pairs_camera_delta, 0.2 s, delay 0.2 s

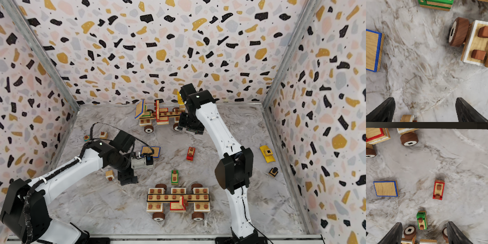R 26 37 886, -14 45 88, 97 22 4, 59. L -202 216 862, 27 51 82, 19 81 -56, 77. Camera 907, -3 -63 -77

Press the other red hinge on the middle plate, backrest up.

R: position x=+11 y=+60 z=+71 rotation rx=-14.8 ry=+7.1 rz=-0.1 grip=+1 | L: position x=-32 y=+5 z=-5 rotation rx=+4.3 ry=-7.9 rz=+0.3 grip=+1
